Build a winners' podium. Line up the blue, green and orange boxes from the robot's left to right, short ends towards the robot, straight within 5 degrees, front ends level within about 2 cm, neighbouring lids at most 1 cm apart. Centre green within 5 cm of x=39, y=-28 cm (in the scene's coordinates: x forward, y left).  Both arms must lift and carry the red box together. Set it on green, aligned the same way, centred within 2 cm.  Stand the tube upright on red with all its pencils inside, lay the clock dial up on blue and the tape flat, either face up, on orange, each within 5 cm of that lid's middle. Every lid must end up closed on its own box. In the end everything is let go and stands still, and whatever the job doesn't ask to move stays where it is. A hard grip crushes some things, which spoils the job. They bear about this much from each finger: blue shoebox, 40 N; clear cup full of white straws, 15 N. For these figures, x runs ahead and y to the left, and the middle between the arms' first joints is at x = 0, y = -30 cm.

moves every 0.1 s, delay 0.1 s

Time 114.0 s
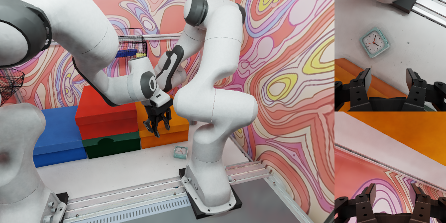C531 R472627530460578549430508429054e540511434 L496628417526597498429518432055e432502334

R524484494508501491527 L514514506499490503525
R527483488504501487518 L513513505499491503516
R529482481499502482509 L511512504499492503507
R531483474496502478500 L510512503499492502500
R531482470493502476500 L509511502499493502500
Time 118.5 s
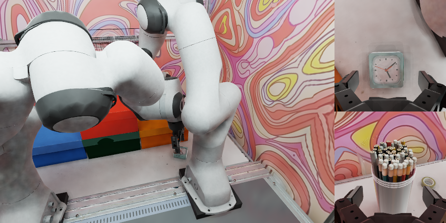C531 R527624488589546493493499400085e504507417 L516649417516599495473500404085e457527331

hold
R500499498
R500499498 L500498499
L499498499
L499498499
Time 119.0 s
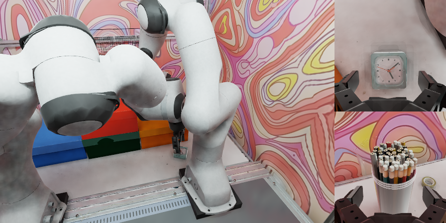C531 R527624488589546493492500400085e504507417 L516650418514599496473500404085e458529331

L499498499
L499498499
L499498499
L499498499
L499498499
L499498499
L499498499
L499498499
L499498499
L499498498
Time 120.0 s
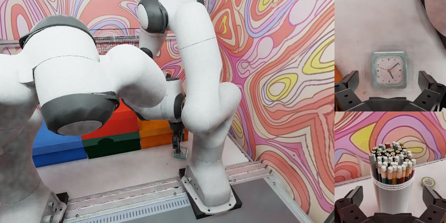C531 R527623487589546493492500400085e504507417 L516649418514599496473500404085e458528331

L499499498
L499500499
L498500499
hold
hold
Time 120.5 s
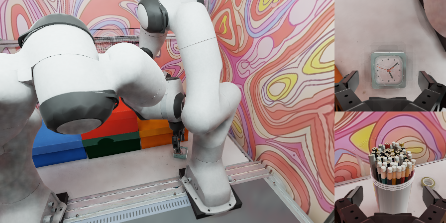C531 R527623487589546493492500400085e504507417 L516649418515599496473500404085e458528331

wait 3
R503503501 L501503499501499502500
R506505500500501500500 L502505499502497504500
R513509499 L502511499502497504500
R520513499 L503518500502497503500
R526517499 L503524502502498503500
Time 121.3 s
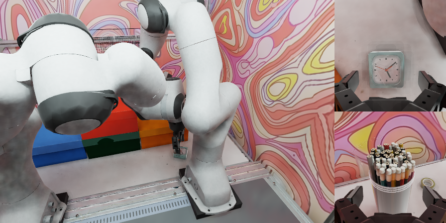C531 R529624487589546492491500400085e504507417 L516649416513599496474499403085e458528331

R529518500 L503528504502498502500
R529518502 L504530507502498502500
R528517503 L507530509503497500500
R520513504 L509524511503497499500
R512510505 L509519511503497499500
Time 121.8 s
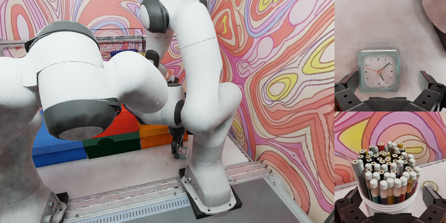C531 R538629485588547490489499401085e506507418 L514655415510599495474498404085e459531330

R506507506500498499488 L508516510503498499460
R503506506500498499488 L508514509502498499460
R503505506500498499492 L508514508502498499460
R503505506 L507514507502498499465
R503505505 L507514506502498499474
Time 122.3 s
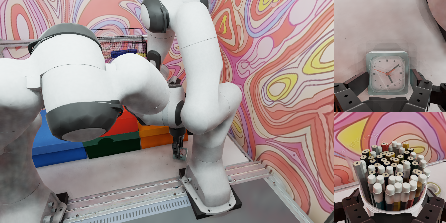C531 R540630485588547491490500401073e506507419 L515656416511599496474499403056e460532331

R502504504 L505515506502498500484
R501503503 L504512507502499500494
R499502503 L504509507
R498501502 L503504506
R498501502 L501504503
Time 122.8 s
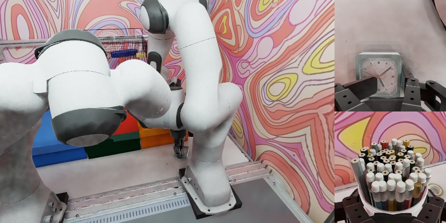C531 R541631486588546492491499400073e506508419 L517659416511599497475500403036e461534331

R498500502 L499504502
R498499502 L499503501
R499498502 L499503501
R499498502 L499503501
R500499501 L499503501
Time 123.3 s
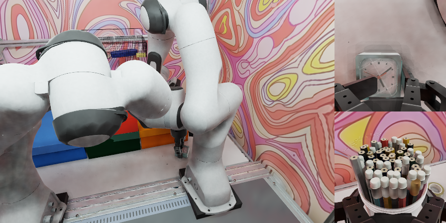C531 R540631486588547492491500400073e506508420 L517659417511599497475500403036e462535331

L499503500
L499503500
L499503500
R500495499 L498499500
R500491499 L498495500
R501485499 L498488501
R501478498 L497481501
R501473498 L497475500
R501469497 L497469498
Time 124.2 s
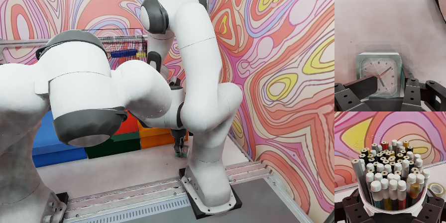C531 R540630487588546492491501400073e506508420 L517658418512599498475501403036e462534331

R501467496 L496466495
R501465495 L495465491
R501468494 L493469489497499501500
R501472494 L491474488497499501500
R502478493 L489480488496499502500
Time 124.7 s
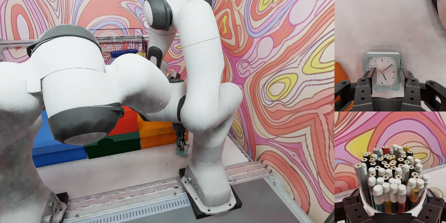C531 R540623488588546492490501401073e509505417 L519650420512599501475504403036e460532330

R502483493 L488484488496500502500
R502486492 L489486488496500502500
R503488492 L489487488497500501500
R503488492 L490487488497500501500
R503488492 L490487488497500501500
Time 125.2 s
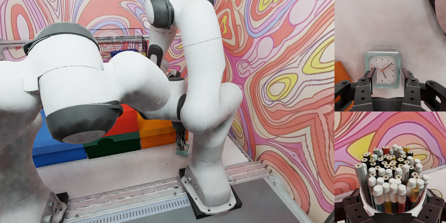C531 R540621488588547492490501401073e510504416 L518649420512599500475503403036e459531329

R502489492 L492488489497499501500
R501492494 L495490492
R501495496 L497494496
R501498498 L499498499
hold
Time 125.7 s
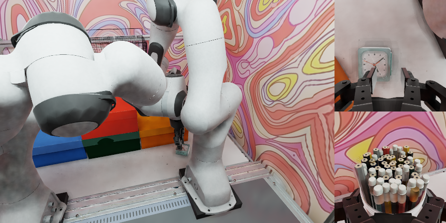C531 R540617486588546492491500400073e512502413 L516645417511599498476500403036e457527329

R501502501 L501502502
R500502502 L501503502
R499502502 L501503502
R499502502 L501502502
R499502502 L501502502
R499502502 L501502502
R499502502 L501502502
R500502502 L501502502
R500502502 L502502502
R500502502 L502502502
R499502502 L502501502
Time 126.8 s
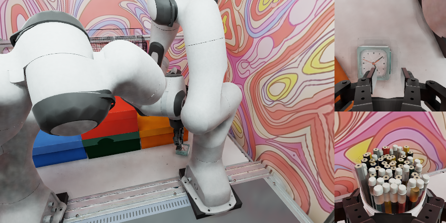C531 R541617486588546492491499400073e512502413 L515646417511599497476500403036e457527329

R499502502 L503501501
R499501502 L502500501
R499501502
R499500502
hold
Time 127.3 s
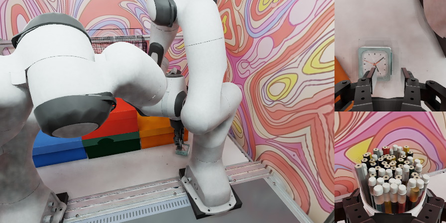C531 R541618486588546492491499400073e512502413 L516646417510599498476501403036e457528329

hold
hold
hold
hold
L500498501499503500540
L499497502499507500540
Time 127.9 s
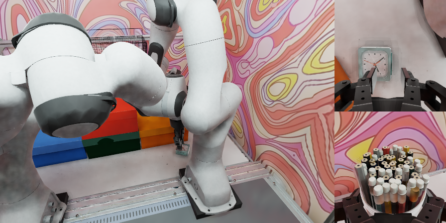C531 R540618486588546492491499400073e512502413 L516646417510599498476501403038e457528329

L497493504499514501540
L495489506498521502536
L494485507498525503527
L494482507497527502518
L494480506497528502509
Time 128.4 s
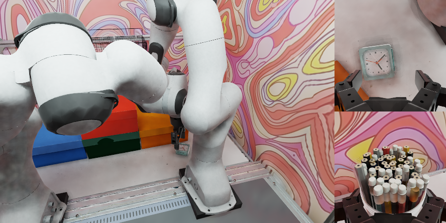C531 R540618486588546492491499400073e512502413 L515644419507600497459500409080e457527331

L494480505497529502500
L495481504497529501500
L496484503497529501500
L498488503497529501500
L499492503497529501500
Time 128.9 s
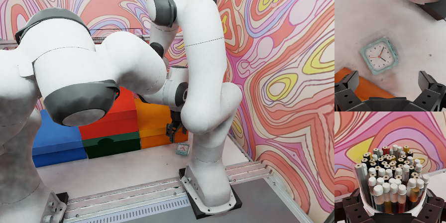C531 R540618486588546492491499400073e512502413 L513640423501600495431497428085e457526334

L501497502498530500500
L503500502498530500500
L504503501498530500500
L504504502499529499500
L505505502500529499500
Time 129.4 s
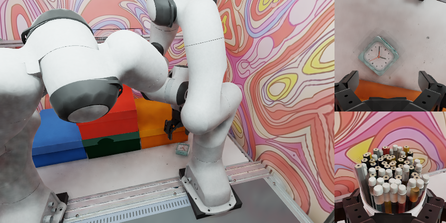C531 R540618486588546492491500400073e512502413 L514641424497600494411495455085e457526337

L506506503500529499500
L507507502501530498500
L509509502501530497500
L509510501501529497500e502503504
L508510500501527497500e502503503
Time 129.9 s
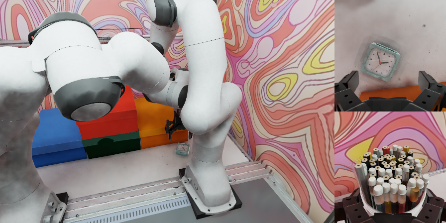C531 R540618486588546492491500400073e512502413 L516644424496600494401496488085e458527339

L507507501502521497500
L507507502502519497500
L507508502501518497500
L507508501501519497500
L506507502501515498500
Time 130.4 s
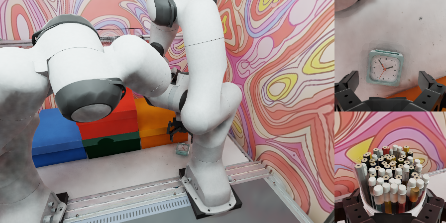C531 R540618486588546492491500400073e512502413 L518647423497600495401498513085e459528340

L506506503501513498500
L506505503501513498500
L505504504502510498500
L504502504502507498500
L503501504502505498500
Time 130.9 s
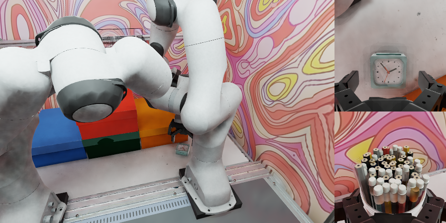C531 R540618486588546492491500400073e512502413 L519649422498600496403499525085e459529341

L502501504501504498500
L502500503501503499500
L502500503501503499500
L502500503
L501500502
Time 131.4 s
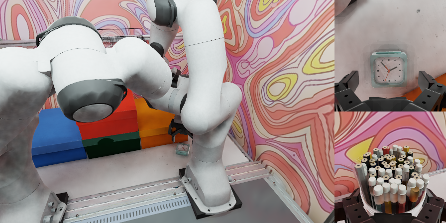C531 R540618486588546492491500400073e512502413 L520649423498600496404499528085e459529341

hold
hold
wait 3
L500502499
L499505499
L499512499
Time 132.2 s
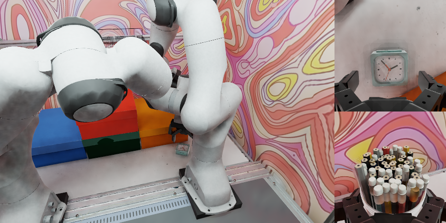C531 R540618486588546492491500400073e512502413 L520649423499600497404500529085e459529341

L499518499
L498523500
L498526500
L500524500
L501521501
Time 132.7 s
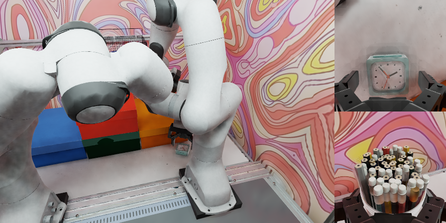C531 R540618486588546492491500400073e512502413 L519655422498600497404499529085e460531342

L503513501
L503508502
L504504502500499498460
L504502501500499498460
L503502501500499498460
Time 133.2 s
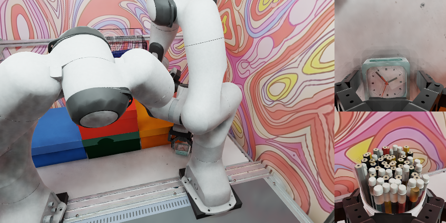C531 R540618486588546492491500400073e512502413 L519659422497600497404498530076e462533343

L503503501500499498465
L502503501500499499474
L500503500500500500477
L500503500500500500477
L500503500500500500477
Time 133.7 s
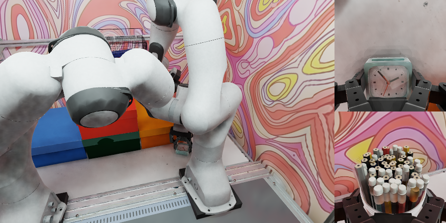C531 R540618486588546492491500400073e512502413 L519659422499600497404500529059e462533343

L500503500
L499503500
L499503500
L499503500
L499503500
L499503500
L499501500
L499500500
L499489500
L499478500
L499467500
L498459498
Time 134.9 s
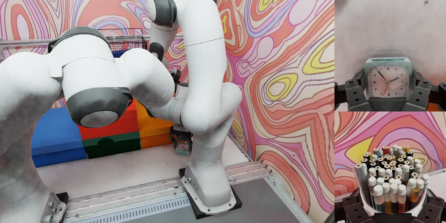C531 R540618486588546492491500400073e512502413 L520657423500600497404501529059e461533343

L497460494
L495465492
L492474491498500502490
L490482491498499503490
L489487491498499503490
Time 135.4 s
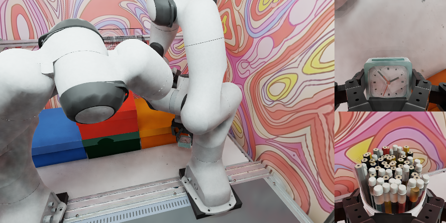C531 R540618486588546492491500400073e512502413 L522649425502600499405502530059e460530341

L488489490498499504490
L488489490498498503490
L488489491498498503490
L490490492498498502490
L493492493
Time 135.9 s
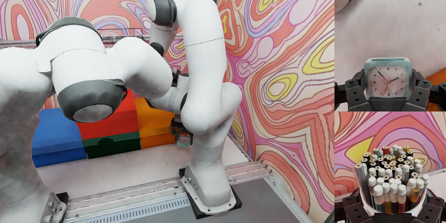C531 R540618486588546492491500400073e512502413 L521647424500600498404500530059e459529341

L496495496
L498498498
hold
L501502501
L502502502
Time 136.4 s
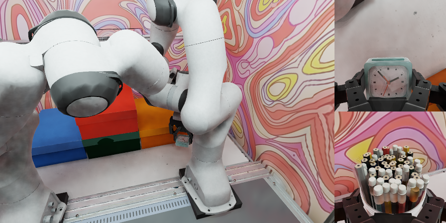C531 R540618486588546492491500400073e512502413 L519645422499600497404500528059e457526340

L502502502
L502502502
L502502502
L502502502
L502502502
L502502502
L502502502
L502502502
L502502502
L502501502
L502501501
L502501501
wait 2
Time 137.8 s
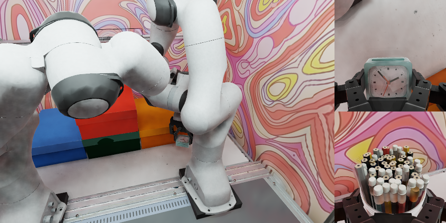C531 R540618486588546492491500400073e512502413 L519646423499600497404500529059e458526340

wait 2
R500498501500499500500 L495494499500497500490
R500496503500497500500 L490488497501494501490
R500491506500495500500 L480477494502488501490
R500487508500493500500 L470468489502484502490
R501486509500493499500 L467466485501485502490
